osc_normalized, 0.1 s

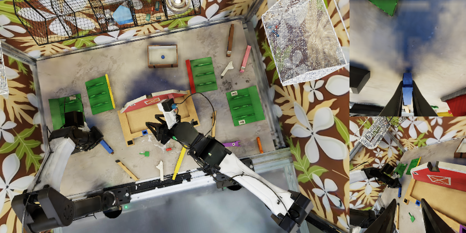R 298 -1 242, 54 72 -44, 42 -68 -60, 47. L 282 298 18, -12 -6 -99, 52 -86 -1, 18. Camera 248 -70 867, 8 -2 -100, -21 -98 0

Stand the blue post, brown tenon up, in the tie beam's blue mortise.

[-0.005, 0.029, -0.002, 0.013, 0.012, 0.019, 0.02, -0.003, -0.001, 0.038, 0.000, 0.000, 0.000, 1.00]
